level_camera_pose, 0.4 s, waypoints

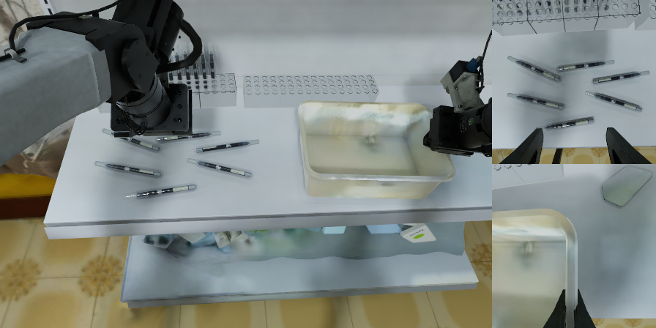R 339 462 396, -11 87 49, 99 14 -3, 7. L -124 411 378, -3 88 47, 100 1 5, 62. Camera 561, 2 81 59, 100 -2 0
R585616349489587549599514497007 L469603344497588547600501505062

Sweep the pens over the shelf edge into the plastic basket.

R557617321485586549599516502000
